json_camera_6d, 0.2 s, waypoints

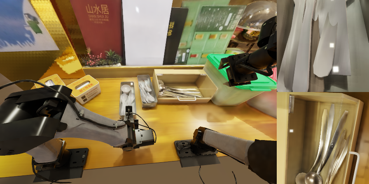R 378 -73 418, 17 15 97, 13 98 -17, 70. L -61 163 545, -12 -18 98, 99 3 13, 57. Camera 543, 3 -65 -76
{"right": {"position": [0.378, -0.073, 0.418], "rotation": [0.977, -0.156, -0.144, 0.131, 0.977, -0.170], "gripper": 0.070}, "left": {"position": [-0.061, 0.163, 0.545], "rotation": [0.051, -0.983, -0.177, 0.991, 0.028, 0.132], "gripper": 0.057}}

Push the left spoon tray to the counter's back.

{"right": {"position": [0.378, -0.073, 0.418], "rotation": [0.977, -0.155, -0.145, 0.130, 0.977, -0.171], "gripper": 0.070}, "left": {"position": [-0.063, 0.112, 0.564], "rotation": [0.078, -0.959, -0.274, 0.987, 0.036, 0.155], "gripper": 0.057}}
